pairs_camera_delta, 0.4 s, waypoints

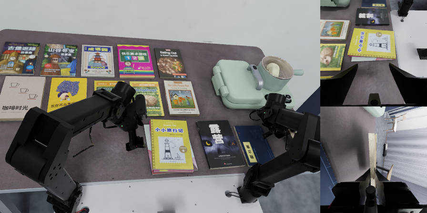R 523 102 1011, 72 34 60, 68 -52 -52, 9. L -62 97 873, 46 49 74, 15 78 -60, 87. Camera 839, 18 -61 -77

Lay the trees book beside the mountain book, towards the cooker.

R: position x=+2 y=+13 z=+17 rotation rx=-0.1 ry=+0.2 rz=+0.1 grip=-9 | L: grip=+1
